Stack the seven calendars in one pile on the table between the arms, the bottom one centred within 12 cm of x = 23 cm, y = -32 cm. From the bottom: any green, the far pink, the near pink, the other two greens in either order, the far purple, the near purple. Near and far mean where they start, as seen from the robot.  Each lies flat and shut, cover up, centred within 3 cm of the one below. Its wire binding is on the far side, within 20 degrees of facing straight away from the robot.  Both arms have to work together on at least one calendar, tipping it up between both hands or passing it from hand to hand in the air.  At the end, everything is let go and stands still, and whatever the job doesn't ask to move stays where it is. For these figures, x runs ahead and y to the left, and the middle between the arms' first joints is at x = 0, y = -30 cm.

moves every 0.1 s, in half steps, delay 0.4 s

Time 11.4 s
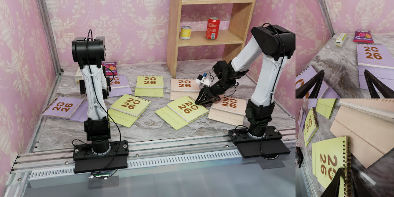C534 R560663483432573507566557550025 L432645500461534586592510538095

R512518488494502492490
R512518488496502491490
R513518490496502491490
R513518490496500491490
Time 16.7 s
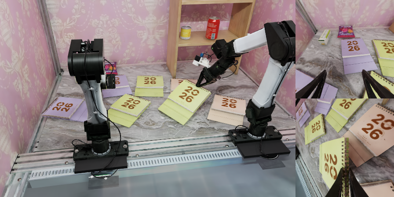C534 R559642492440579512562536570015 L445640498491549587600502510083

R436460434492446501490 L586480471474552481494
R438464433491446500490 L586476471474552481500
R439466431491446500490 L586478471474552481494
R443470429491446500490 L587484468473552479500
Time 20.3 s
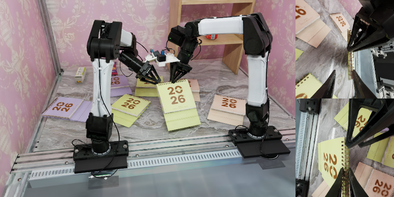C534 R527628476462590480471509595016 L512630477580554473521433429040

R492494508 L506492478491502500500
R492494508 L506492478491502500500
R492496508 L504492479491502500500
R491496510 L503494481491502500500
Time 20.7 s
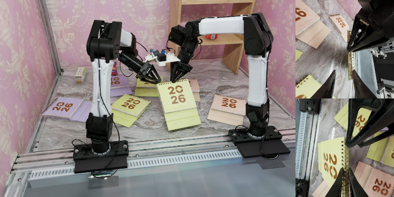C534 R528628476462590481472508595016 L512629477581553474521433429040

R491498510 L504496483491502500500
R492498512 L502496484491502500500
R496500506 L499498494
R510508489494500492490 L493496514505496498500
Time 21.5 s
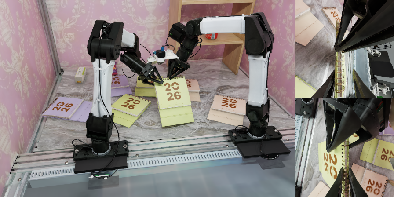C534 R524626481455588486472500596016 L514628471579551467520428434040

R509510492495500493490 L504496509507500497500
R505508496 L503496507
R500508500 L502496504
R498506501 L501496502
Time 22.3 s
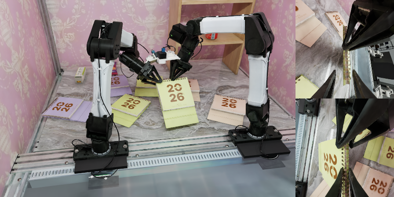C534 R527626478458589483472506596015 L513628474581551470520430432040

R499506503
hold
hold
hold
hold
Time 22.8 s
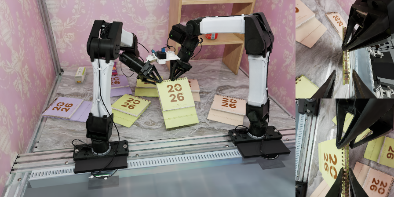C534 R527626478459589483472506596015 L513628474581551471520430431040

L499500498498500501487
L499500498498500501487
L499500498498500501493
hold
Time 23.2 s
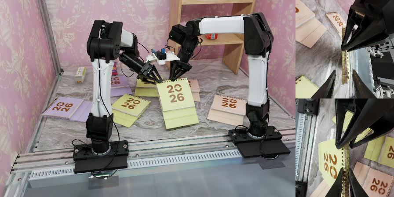C534 R527627478459590482472506596015 L513628474581551471519430431040

hold
hold
L499502498500500500492
L500502500500500500492
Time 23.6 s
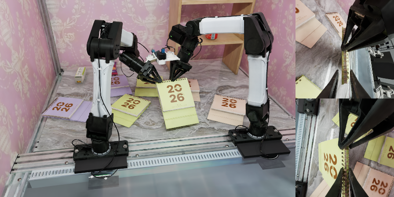C534 R527627478459590482472506596015 L513628474581551471519430431028

L500500500500500500495
hold
hold
hold
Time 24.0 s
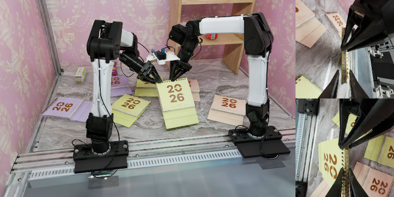C534 R527627478459590482472506596015 L513628474581551470520430432022

L500500500500500500480
L500500500500500500480
L500502500501500502485
L500502500501500502485
L500502500501500502485
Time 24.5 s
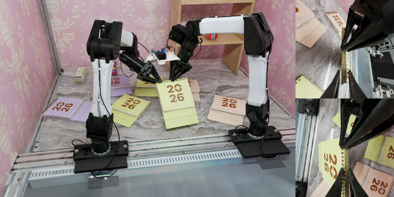C534 R527627478459590483472506596015 L513628474581551470519430432018

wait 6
R499500498500498500514
R499500498500498500508
R499498498500498500506
L501496497
L503494497
L503494497496498495490
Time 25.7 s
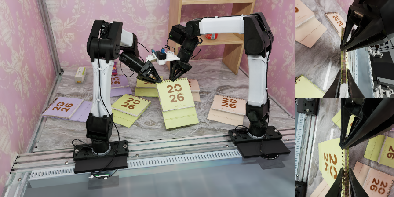C534 R527627478459590483473506596021 L513628474580552471520430431015

L503494497
R502502499500500500510 L503494497
R502502499500500500510 L503494497
R502502499500500500505 L503494497
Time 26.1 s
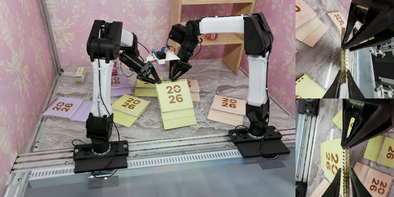C534 R526627479459589483472506596023 L513629474579554471521431430015

L504494498
L504494498
L502496499
R512480503
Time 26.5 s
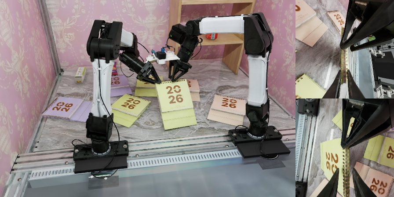C534 R526627478459589483472506596032 L513629474580553471521431431015

R526458508
R553456516497512497500
R576460523494522496500
R578476518491524495500
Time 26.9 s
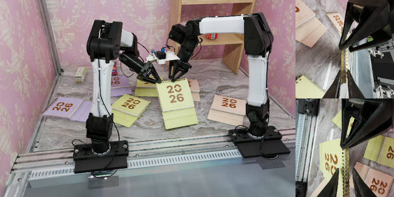C534 R526627478459590483472506596032 L513628474581552471520430431015

R582490512489526494500 L500508491500508500490
R584508507483530492500 L501516487500514500490
R577516506483528492500 L500518485500516500490
R578518509485532491500 L501526487500518500490
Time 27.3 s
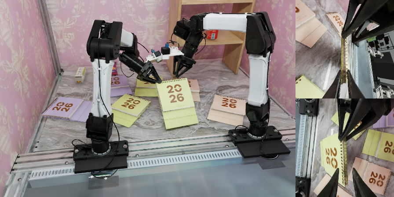C534 R533622482459590484478508597032 L513628474581551471520430431015

R578516509486534493500 L502534486501522502490
R573510507487532495500 L503536488501522502490
R577512510487534495500 L500546500501516502490
R577514512486536493500 L495556513500512504490
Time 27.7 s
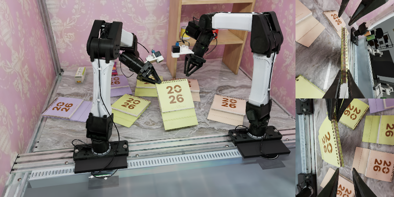C534 R545624485460590483492515599032 L513628472580551468517430431015

R570514506486532493500 L494556520500508504490
R574514509486534493500 L494566527502508505490
R578516507485534491500 L492578532507508506490
R574516505485532491500 L490580533510508507490
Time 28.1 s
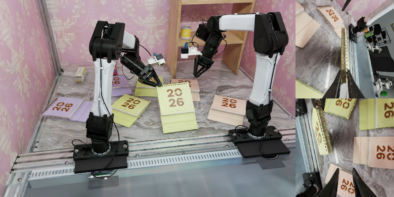C534 R556627488460590484508521598032 L514631470578549462511429430015

R577518506485532491500 L489592535514510507490
R581522506483534490500 L490602537518512507490
R576522504483532490500 L488602538521514508490
R580528504479534487500 L487608536524514509490
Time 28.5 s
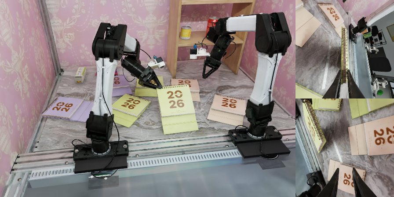C534 R567630491460590485525526593032 L514635472579546460511425435015

R582534503476534486500 L486612532527516512490
R575536502476530486500 L485606526528516514490
R580534502476532486500 L484608524528516514490
R582534503476534486500 L483612521528518514490
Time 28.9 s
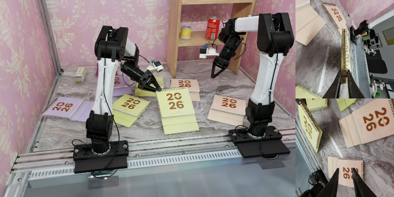C534 R578632495459590488540529587032 L514640475582542460511421439015

R570526500480528489500 L482608519526518515490
R567522503482528488500 L481608517527518517490
R563518505484526488500 L480606515527518517490
R562516506484526488500 L481600513530518518490
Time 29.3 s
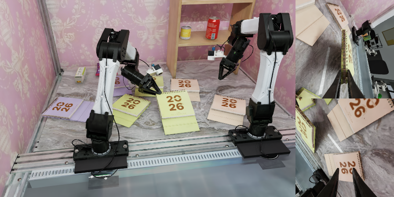C534 R588636497460591487552534578032 L514645477582541461510421439015

R561516504484524489500 L481596511528518518490
R540512498485516491500 L480588509528518518514
R524506494489510494500 L481584506525518517506
R513502490490506493500 L481582506525518517505
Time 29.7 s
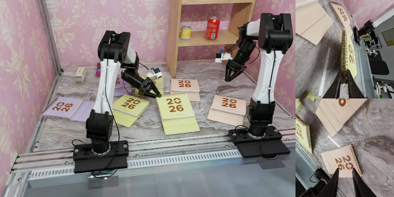C534 R599640499461591487565537566032 L514651479583540461510421440015

R510500489491504495500 L483566496511514515500
R510500489491504495500 L484556494506512515500
R510500489491504495500 L486546493504510514500
R509500492492504497500 L489530496503506512500
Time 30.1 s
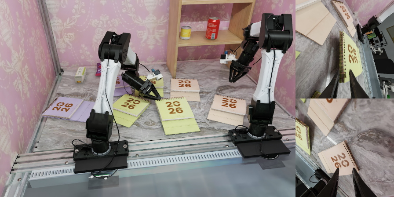C534 R604642501462592487570538561032 L514655481581545463509426433023

R508502494495504498500 L492518497502504510507
R505502498 L494514496501504508507
L485508505501504506505
L475504513503504507500
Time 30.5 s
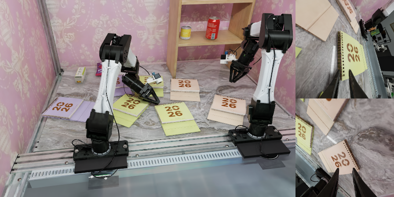C534 R604642500463592485571538559032 L513660480579548461509429430022

L467498519503502507500
L464492518
L463486516
L472486510
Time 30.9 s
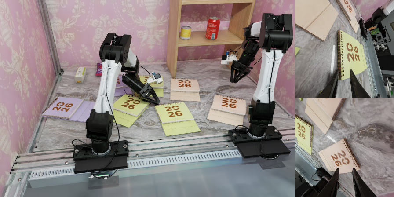C534 R605642499464592484572538557032 L512660480578548460508429430027

L480482504494500501500
L487478501493498499500
L487472501493498499500
L487470501493496499500
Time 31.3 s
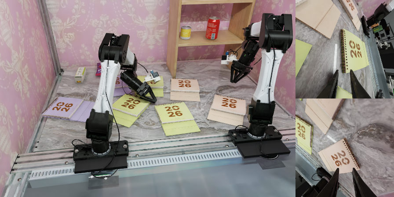C534 R605642499464592484572539557032 L509659483576552461509432427028

L488466503493496499500
L488468503493496499500
L492470501493496499500
L494476501493496499500
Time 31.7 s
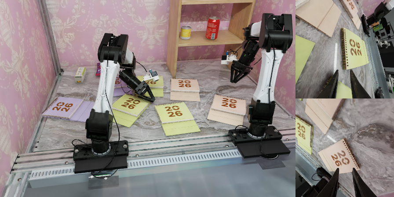C534 R605642499464592484572539557032 L507659484575553460509432427028

L495478498493496499500
L496480500493496499500
L497480499493496499500
L498480501495494498500
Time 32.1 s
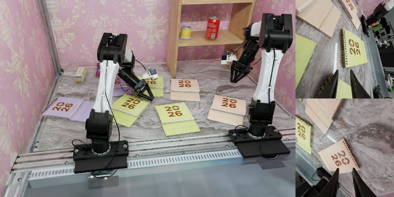C534 R605642499464592484572539557032 L506657485575553460509432427028

L498484501495496498500
L500486500497496497500
L503486501
L503490501
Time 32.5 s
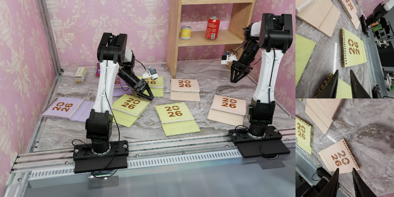C534 R605642499464592484572539557032 L505656485574553459509431428028

L503490503
L503492503
L503492503
L501494502
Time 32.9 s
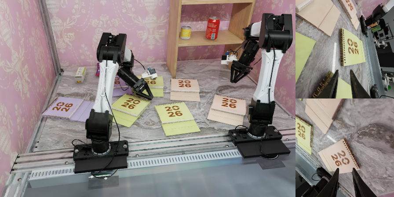C534 R605642499464592484572539557032 L505656484575552459510430429028

L501496502
L501496502
hold
hold
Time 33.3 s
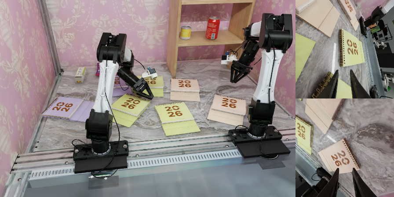C534 R605642500464592484572538557032 L505655484576551459509429430028

hold
hold
hold
hold
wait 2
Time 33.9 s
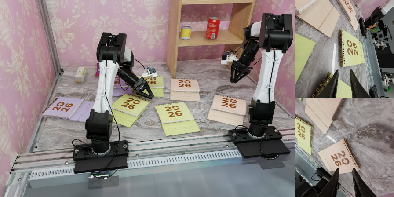C534 R605642500464592484572538557032 L505655484576551459509430430028

R485502506500508500500 L475484498499494507500
R473504514501518502500 L452468495499488513500
R470504516501520502500 L447464493498486516500
R462506517502524504494 L433466488496486521500
R455504522502528504494 L428476481492486527500
R450504526502532505500 L418480473488484532500
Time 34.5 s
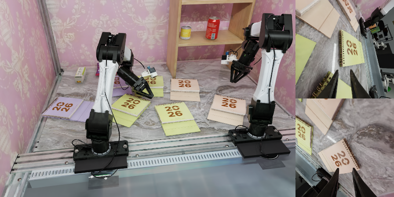C534 R605642500463592485573538556032 L504653485576551461511430430028

R463498521503526503500 L435490476489488525500
R462498523504528505500 L431498478490486526500
R459496527506532504500 L425508474489486529500
R452494530506534504500 L418510473488484532500
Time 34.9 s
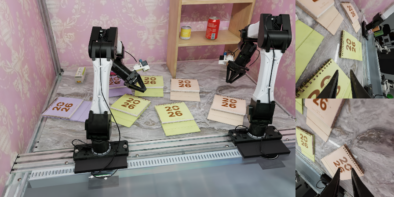C534 R600644503461591488579540547027 L494645485576558470523433429028

R447492534509536505495 L407508478490482533500
R447488539511538504495 L404508476491480534500
R451488537511538504500 L410510474488482533500
R450488540511540506500 L407510473488482533500
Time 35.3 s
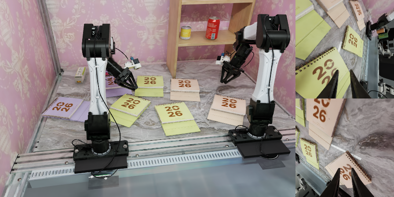C534 R594646505458591493584542535027 L484642484572565477537435434028

R450488541511540506500 L406510476489480535500
R452486541511540506500 L410512474488482533500
R450484546513540505495 L407512473488480533500
R447484548513542505495 L405512474488480533500
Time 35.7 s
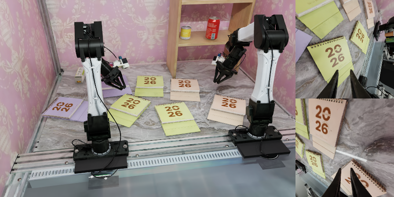C534 R586648509457590500588543520022 L470640483566574485553441440028

R454484544512540503500 L415512476488482532500
R450486550514546502500 L415514476488484532500
R448488556514552502500 L414516479490484531500
R439490560515556504500 L420514483491484528500
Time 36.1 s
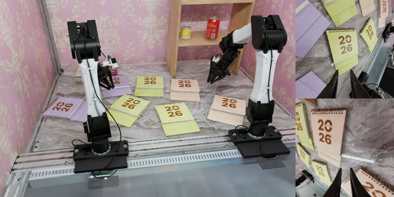C534 R580649512456589506590544506020 L458640481558581491566447447028

R437488565515558504500 L426512487492486527500
R438492567515562504494 L449510494496494521500
R440498568513564505494 L468508501498498516500
R439502570513564505495 L477506503499500513500
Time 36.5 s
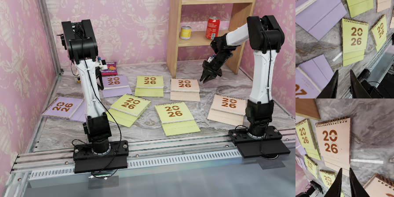C534 R570650517456589516588546487018 L444640478547588494579455458028

R439498575515564504500 L483506505500502511500
R438490582518566505500 L485506505500502511500
R436482583520566506500 L485506505500502509500
R437482580518566507500 L487504506501502508500
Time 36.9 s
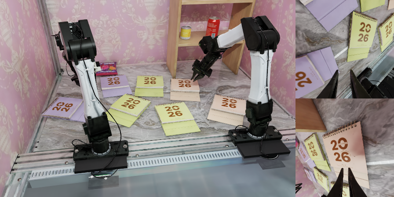C534 R559652521460588527581547466012 L438641476542590494583459463028

R440484577518566507500 L491502504
R444486572518564505500 L495504502
R452486565518560505500
R467484554515550504500
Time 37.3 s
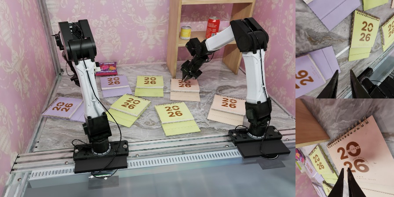C534 R548655528468587537570548446010 L437641476540592494584461463028

R475486544514544502500
R482486539511538500500
R482488534511534500500
R484490529510528498500
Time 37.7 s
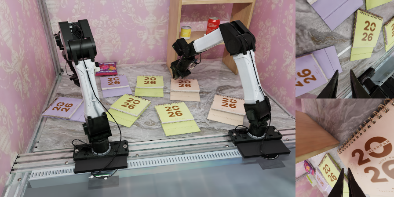C534 R537656536477586546553551432010 L436641477538592495585463463028

R494490520510522498500
R495490519511520495490
R494488522511518495490
R487486525512518497500
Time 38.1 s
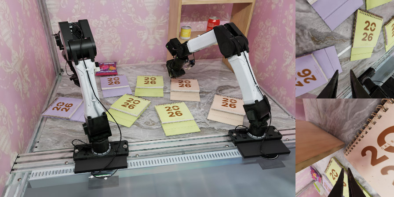C534 R533656540482585550541553425010 L436641477538593495585463463028

R484488524512518497500
R491488519512516497500
R496488517511512495500
R501488513509510496500
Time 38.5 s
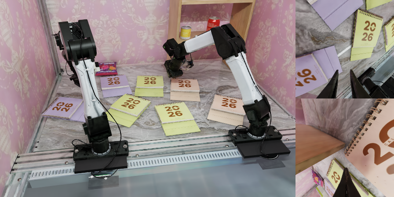C534 R532657541486585551536553423000 L436641477538593495585463463028

R500486515511508495500
R500486515511506495500
R500486515511506495500
R499488513509504496500
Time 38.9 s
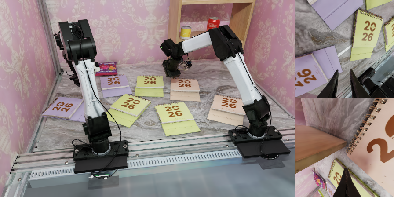C534 R530657542488584552531553421000 L436641477538593495585463463028

R500490509507502497500
R499494507
R500496504
R497498503
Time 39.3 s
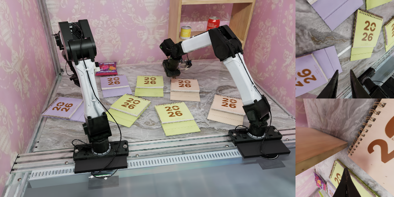C534 R530656543490584554530554422000 L436641477538593495585463463028

hold
hold
hold
hold
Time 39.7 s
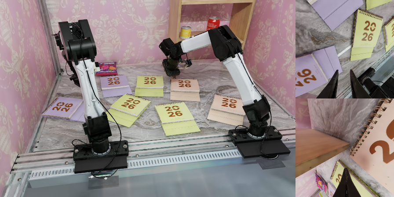C534 R530656544492582556530556423000 L436641477538593495585463463028

hold
R497514499
R495524498
R495530498
R496532495
R500532496
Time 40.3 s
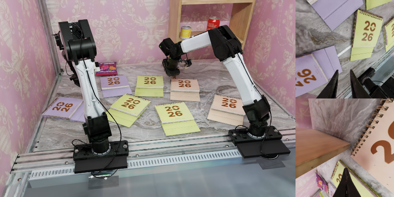C534 R530655544492582557530556423000 L436641477538592495585463463028

R502528495
R504530494
R505534491
R509534490
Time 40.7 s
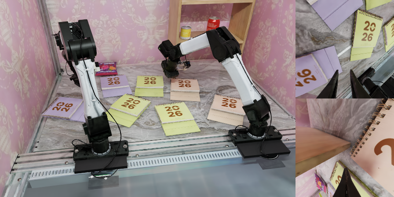C534 R528658545491581557530557424000 L436641477538592495585463463028

R508530488
R508524488
R509518490
R509518490
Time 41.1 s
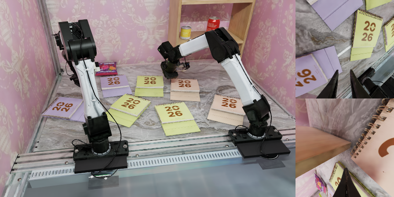C534 R528660546491581558530558424000 L436641477538592495585463463028

R509518490
R510518489
R509516490
R506510493
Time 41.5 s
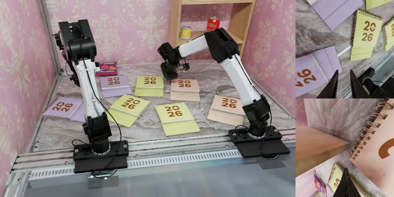C534 R528661546491581558530558424000 L436641477538592495585463463028

hold
hold
hold
R521498502
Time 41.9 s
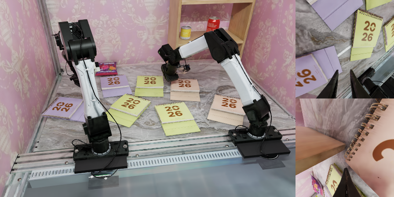C534 R529663545492582557531556423000 L436641477538592495585463463028

R543496503
R563492503500502500500
R578482507501502497500
R594484509499504494500
R599486507498506490500
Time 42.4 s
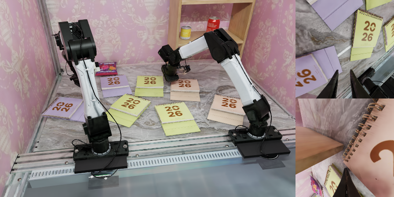C534 R529665544492582556531556423000 L436641477538592495585463463028

R597486501497504488500
R594486496496504486500
R594486491496504486500
R598490490495506485500
